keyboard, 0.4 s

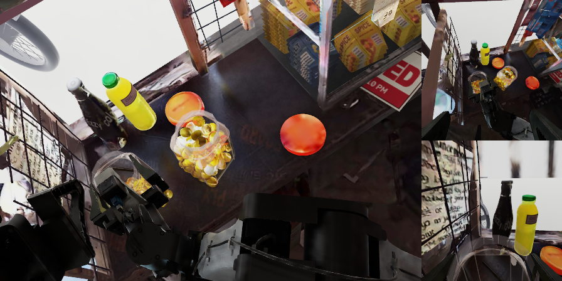R -296 594 238, -57 -4 82, 82 0 57, 81. L -240 319 102, -10 62 78, 97 -11 21, 92. Camera 744, -19 88 43, 98 21 0

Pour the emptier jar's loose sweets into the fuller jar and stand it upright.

R> d1 f9 x41
